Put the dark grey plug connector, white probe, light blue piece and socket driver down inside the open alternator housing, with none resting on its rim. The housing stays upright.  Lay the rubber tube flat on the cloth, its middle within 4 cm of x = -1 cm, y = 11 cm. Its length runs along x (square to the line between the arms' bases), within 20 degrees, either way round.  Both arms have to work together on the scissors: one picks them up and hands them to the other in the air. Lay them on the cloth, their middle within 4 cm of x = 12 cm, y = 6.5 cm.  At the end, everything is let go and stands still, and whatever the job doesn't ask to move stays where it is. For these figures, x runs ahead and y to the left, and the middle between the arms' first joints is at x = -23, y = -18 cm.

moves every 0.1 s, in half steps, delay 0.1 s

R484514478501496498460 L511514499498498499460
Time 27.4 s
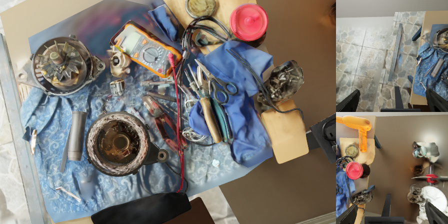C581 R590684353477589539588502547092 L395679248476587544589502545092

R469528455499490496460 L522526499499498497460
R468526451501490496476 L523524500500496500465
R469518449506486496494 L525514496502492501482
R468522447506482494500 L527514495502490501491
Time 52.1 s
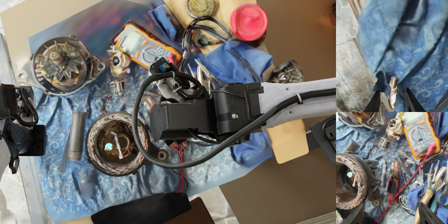C581 R504724289461588528577514562073 L425757275501600507600499498034

R560502529518498502500
R564510535520498503500
R581520541525498502500
R559510533521498501500
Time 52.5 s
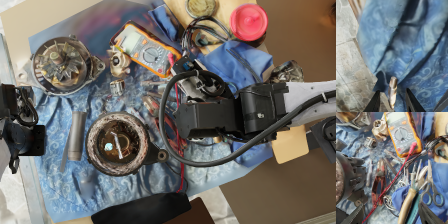C581 R514726293460585535576510564073 L425757275501600507600499498034

R559514533521498501500
R560522535521500501500
R572530537522500499500
R557522532519500500500
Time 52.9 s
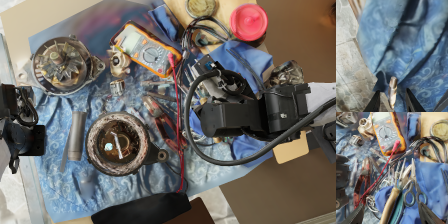C581 R523730297459581542576505565073 L425757275501600507600499498034

R542524525515500501500 L500500500500500500474
R531528521511500499500 L500500500500500500474
R530530519509500499500 L501500498500500500488
R526526515507500498500
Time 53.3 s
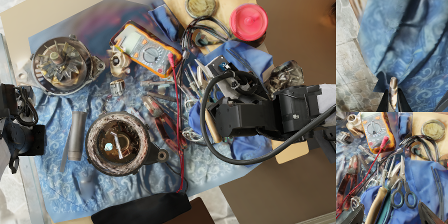C581 R528735300458579546575502566073 L424757276501600507600500498011

R523520514506500500500
R519516513506500500500
R519514513
R519514513
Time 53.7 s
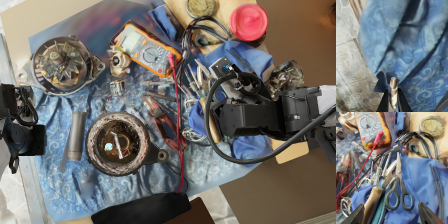C581 R530739301459578547575500566073 L424757276501600507600500498011

R519514513
R518512510
R514506509
R512502508
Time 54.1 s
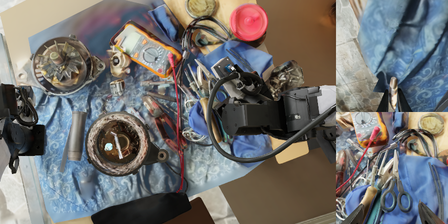C581 R531741301459578547575500566073 L424757276501600507600500498011

R510500508
R510500508
R511500506
R511500506
R507498504
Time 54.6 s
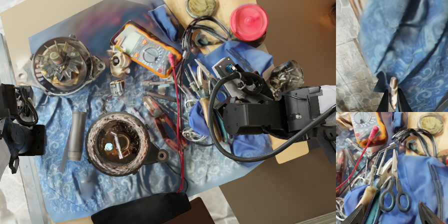C581 R532741302459578547575500566073 L424757276501600507600500498011

R503498503
hold
hold
hold
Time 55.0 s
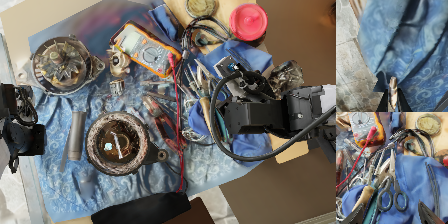C581 R532740302459577548575499566073 L424757276501600507600500498011

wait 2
R501508503 L501470498
R501514504 L501440498498504499500
R503514503501498498500 L501436504
R504516501 L504410531511510504500
R502518501 L512390540518514504500
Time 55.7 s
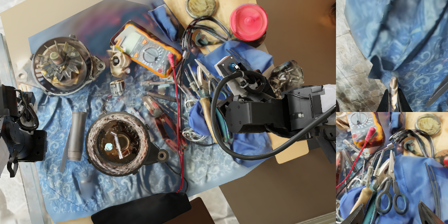C581 R532742303458577548575500566073 L425754271503600498600497497011

R502518501 L517380537518518504500
R502522501 L534382537520520505500
R504526501 L548392533518520504500
R504528499 L554400529515520505500
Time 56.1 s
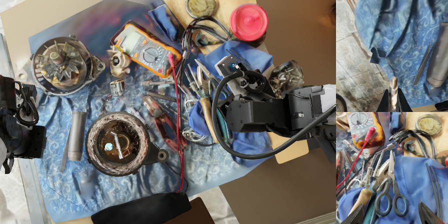C581 R532742304456576549575501566073 L431741272503600498599497488011

R504532499500500494500 L559404526515518505500
R505532498500500494500 L564406524516518503500
R505534498500500494500 L562410521516516503500
R505526498500500494500 L567414521516514503500
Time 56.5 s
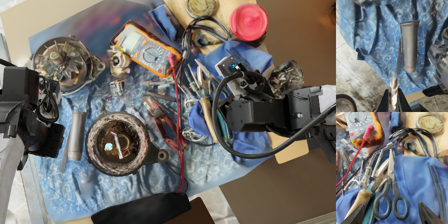C581 R532745304456575549575502566073 L442732272502600496597497475011

R505522498498500493500 L571416520516512503500
R504518499498500493500 L572422518514512503500
R503518497500500494500 L573430516514510503500
R503518497500498494500 L575440515509510503500
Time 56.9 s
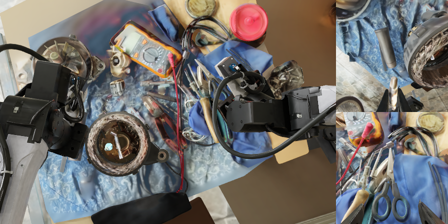C581 R532745304456575549575501566073 L454723273502600498594497465011

R503518497498498493500 L576450513508510503500
R503514497 L578474514506512502500
R501508496 L578492512505512504500
R501506496 L566498510505510504500
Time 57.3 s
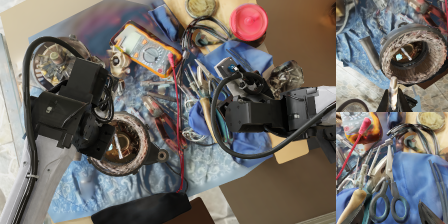C581 R533747304458576549575499566073 L467720273502600498590498456011

R499504497 L545522509505508504500
L525538513506508502500
L514554509503510503500
L504542499499508504500
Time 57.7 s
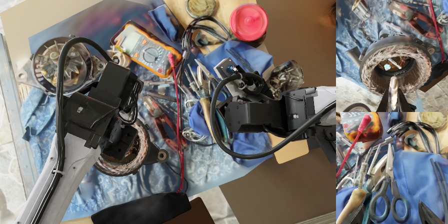C581 R533748304458577548575499567073 L474727273502600499587498452011

R500498500500500500477 L503536499499508504500
R500498500500502500477 L501532503503506503500
R499498502502502501489 L501532503502506505500
R499498502502502501492 L500528500501506504500
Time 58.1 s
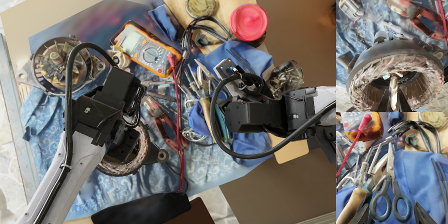C581 R533748303458577548575499567060 L474734273501600498586498450011

R499498502502502501492 L501522503501506504500
R499498502502500501492 L501518503501504504500
L501516504
L501516504503504503500
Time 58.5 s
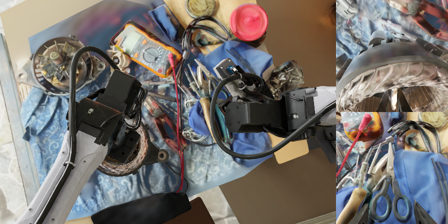C581 R533748303458577548575499567060 L474737273501600497586497449011

L501516504503504503500
L501514503502504505500
L501508504
L501504504
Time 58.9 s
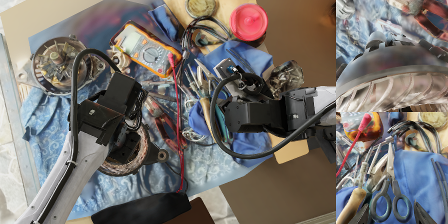C581 R533748304458577548575499567060 L474740273501600497586497448011

hold
L501498504
L501498504
L501498504
L501498504
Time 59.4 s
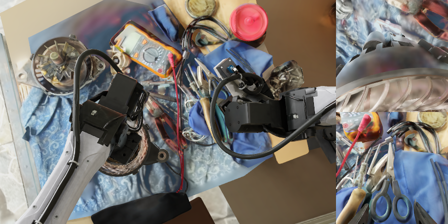C581 R533748304458577548575499566060 L474740272500600497585498447011

L501498504
L501496504
L501496504
L502496505
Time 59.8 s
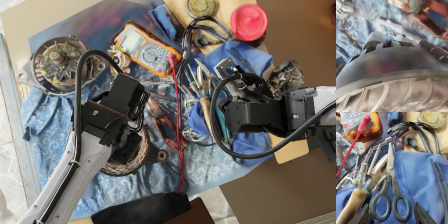C581 R533748304458577548575499566060 L474740273499600498585500447011

L502496505
L502496505
L502496505
L502496505
L502496505
L501496503
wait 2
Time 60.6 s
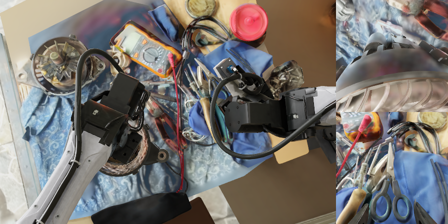C581 R533748304458577548575499567060 L474740273499600498585500447011

hold
R494474498500498500490 L500498500501500498513
R487448500500494500490 L500498500501500498513
R475436498499484504490 L499468502501500498508
R459430496497474509490 L499438502
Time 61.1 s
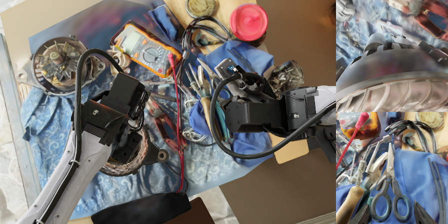C581 R534745304460578548573495568060 L474739273499600498585500447023

R455438495496472511490 L498430506
R452442492497464509490 L499438510511508487500
R446440490497458509490 L497448509519516477500
R439434487496452511490 L494448504524522468500
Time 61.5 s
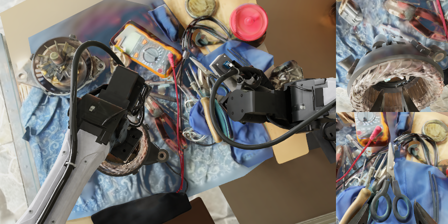C581 R530741305454578542563496577060 L475731276503600502583499444023

R435430486496448511490 L492446499525524464500
R434432484496446511490 L492458493522528465529
R432434483495444513490 L494468492521530465529
R432436481495442513490 L494476492519530464514
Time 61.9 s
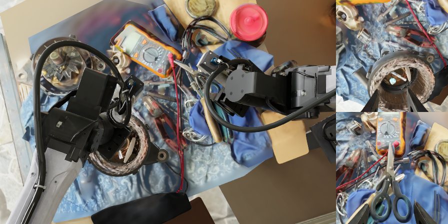C581 R524735305444577530545497589060 L474723280521596517575495434051

R433440479496442511490 L496474494519530464500
R433446479495442509490 L499476497519532464500
R434452477496442507490 L501476498521532465500
R438454477496442507490 L500480500524534462500
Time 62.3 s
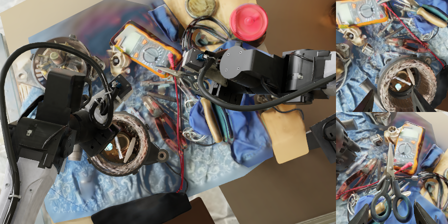C581 R515729306437576516523498597060 L472720283539589525565492425051

R440454477495440509490 L500480500524534460500
R440452477495440509490 L499480502525534458500
R440452477495440509490 L502478501525536458500
R439448475494440511490 L504480501526536456500
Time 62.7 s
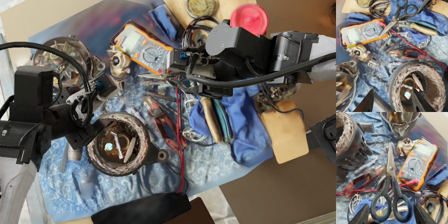C581 R508726306436577500498499600060 L469718288557576531553494416051

R436446476494438513490 L505486504526538456500
R436444478494436513490 L506496502521536458500
R438442479493436514490 L506502500517534462500
R446452473493452514490 L522506499512524470500
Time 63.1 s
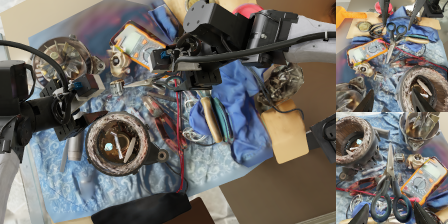C581 R500722305439577482472500596060 L468716292574560530539498408051

R453460469493466514490 L532508498510516478500
R466468469492480512490 L538512494501510485500
R474474476492486510490 L531522483491506489500
R477476475491490508490 L529526483487504489500
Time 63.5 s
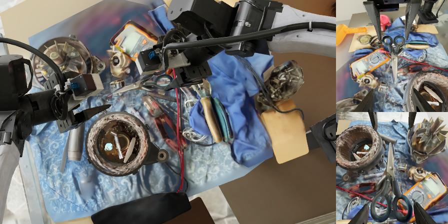C581 R496720305439575477463499593060 L471715295579553531533505406051

R475474474491490508490 L523528482486502491500
R473474474491490508490 L525530483484500490500
R474476472491492508490 L525530483484500492500
R476476473491492508490 L523532482484500492500
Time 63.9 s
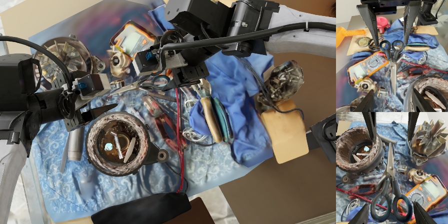C581 R495720304438575476462499593060 L474716296580552531533505406051

R475476474492492506490 L520532484486500493500
R474476476491492508490 L516532484485500495500
R478476478492494506490 L512530483485500495500
R482478477492494506490 L508526484485500495500
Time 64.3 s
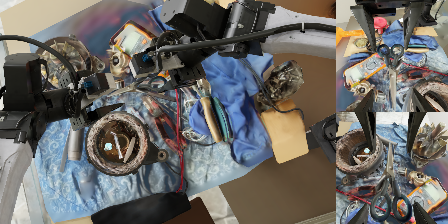C581 R493720304438575476462498592060 L476717296580552530533504406051

R484478480492494506490 L506524483487500495500
R483478482492494506490 L504522482487500495500
R485478482492494506490 L504522482489500496500
R485478482492494506490 L504522482489500496500
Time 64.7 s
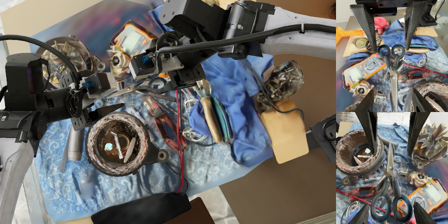C581 R493719303438575475461498592060 L476718296580552529533503406051

R489482482490496503490 L505518485489500496500
R495488484493496502490 L505508491492500497500
R497496490494498500490 L504502493
R499500496 L502500494
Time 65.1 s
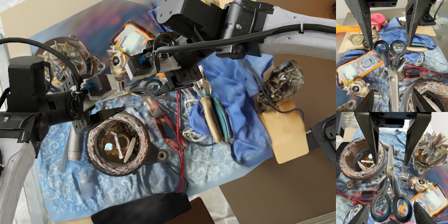C581 R491717301437572472459500591060 L477720294580552528533499406051

L501500496
hold
hold
hold
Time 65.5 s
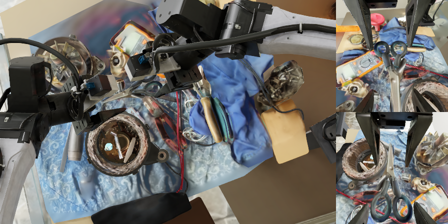C581 R491717301437572471459501591060 L477720294581552527533498406051

hold
hold
L500500500502500501460
L500500500502500501460
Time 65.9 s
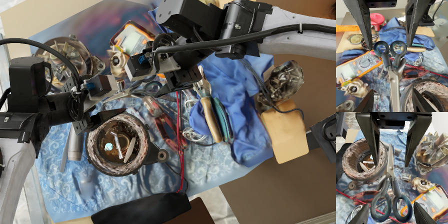C581 R491717301437572471459501591060 L477720294581552527533498406031

L500500500502500501475
L499498502502500501494
L499498502502500501495
L499498502502500501495
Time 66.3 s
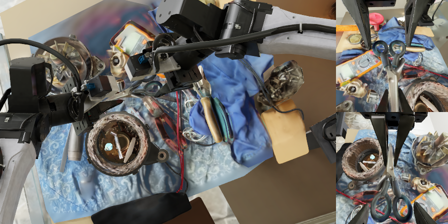C581 R491717301437572471459501591060 L477721294581552527533497406012

hold
hold
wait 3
R500500500500500500518
R500500500500500500518
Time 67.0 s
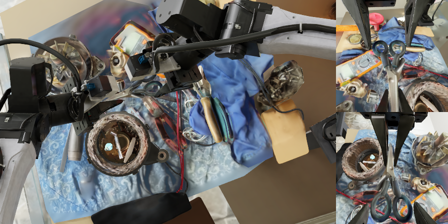C581 R491717301437572471459501591064 L477721294581552527533497406012

R500500500500500500512
hold
hold
hold
R518482508 L472496488500496500490
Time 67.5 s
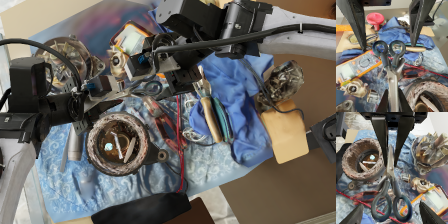C581 R491717301437572471459501591076 L477721294581552527533497406012

R535464516 L444496479500490500490
R533456515 L443494476500490500490
R536426523505500510500 L434480475504484499490
R547406524506498513500 L436472472506478500490
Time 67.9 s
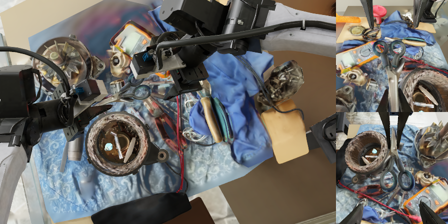C581 R496716302442575470460506591076 L470723291579554530539494408012

R554396527506498515500 L429474467506472502490
R552392528506496515500 L422476467504468501490
R549398523506496513500 L417480465499464502490
R542408519506496513500 L422486469497464501490
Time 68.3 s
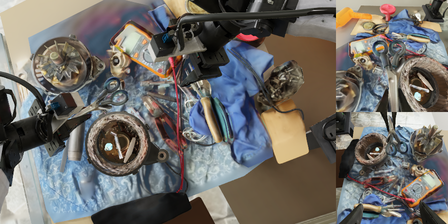C581 R505703307441575470461506592076 L458721285573554542552496415012

R535422514506496513500 L422492469497464501490
R532432513507496511500 L420498468497462501490
R526442509505496510500 L426500470497466501490
R519456506505496510500 L429514472497464501490
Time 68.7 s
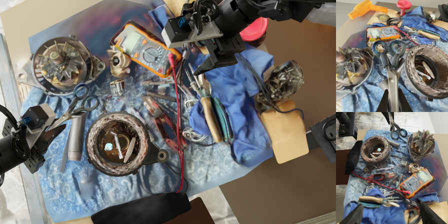C581 R509695309440574470460505592076 L445722280563556554567496426012

R512466502505496510500 L431530472497464501490
R511474499504496508500 L438536470496464501490
R511476499504498508500 L449550476494464500490
R511476499504498508500 L460560482496462501490
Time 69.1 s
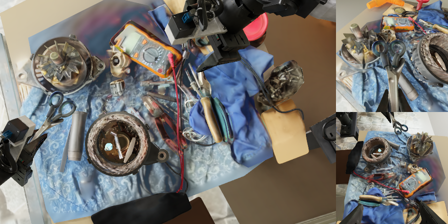C581 R509694309439573469459504591076 L436728276552556565579498438012

R511478499504498506500 L465562484492462499490
R509480499504500506500 L474572485488460498490
R506488500 L475570492492458499490
R502496501 L482572492489460496490
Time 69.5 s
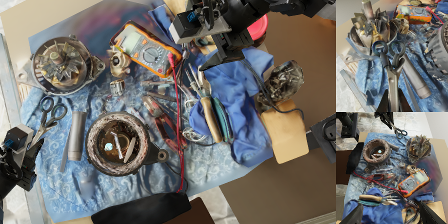C581 R511691309437572470459501591076 L432738275538555574588502453012

R499504502 L489560490486470493490
R499506502 L491556490486478493490
R499506502 L491546495491484497490
R499506502 L496544494491488497490
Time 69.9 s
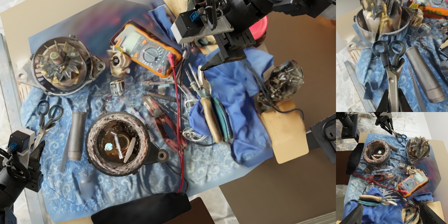C581 R511690309437572471459501591076 L431746275531557576593500463011

R499506502 L496540492491490497490
R499506502 L495532496494492498490
R499506502 L497528497494494498490
R499506502 L498528495494494498490
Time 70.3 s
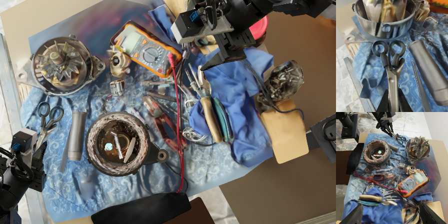C581 R511690309437572471459501591076 L431751274529558576594499465011

R499506502 L498526495494494498490
R500506500 L498526495494494498490
R500506500 L499522496494496498490
R500506500 L498516495496496499490
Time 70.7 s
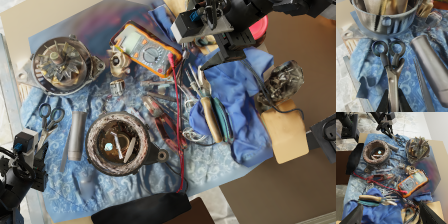C581 R511690309437572471459501591076 L431754274529559576594498466011

R502506501 L498510495
R502506501 L497508497
R500506500 L497508497
L497508497
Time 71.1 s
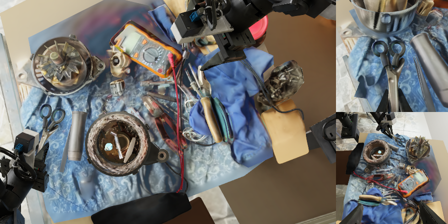C581 R511691309437572471459501591076 L431754274528559576594498466011

L497506497
L499504497
hold
hold
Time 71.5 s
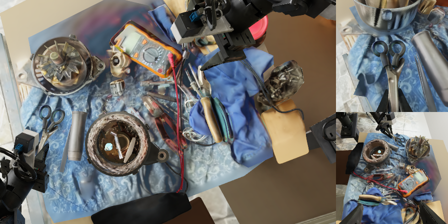C581 R511691309437572471459501591076 L431755274528560575595497467011

L500500500500500500516
L500500500500500500516
L500500500500500500512
hold
